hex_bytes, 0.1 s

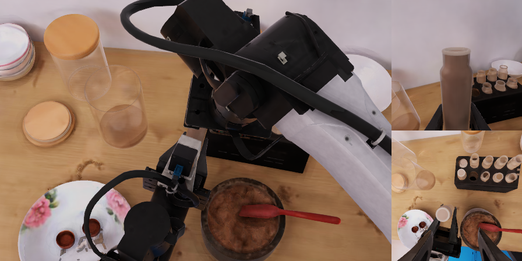R 33 521 311, -9 91 40, 98 14 -11, 54. L -4 629 324, 33 0 94, 94 11 -33, 29. Camera 799, 0 88 48, 100 0 0

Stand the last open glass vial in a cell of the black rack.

80B8068177EE7F381B6937F48378067F67F9802D97
